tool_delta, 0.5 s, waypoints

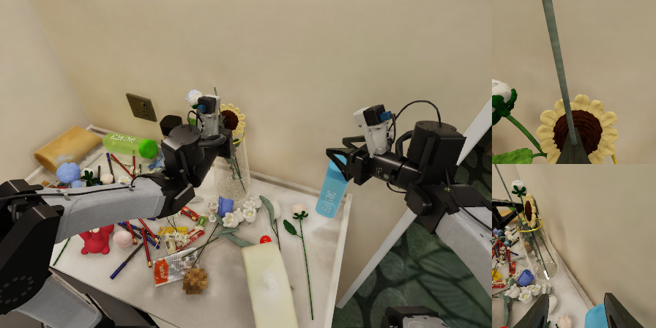R 206 421 445, -59 27 76, 79 1 61, 55. L -55 421 540, 32 -2 95, 95 -1 -32, 0. Camera 704, 0 73 68, 100 0 0

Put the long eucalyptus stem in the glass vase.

R500500500500500500499 L480503496501495500500
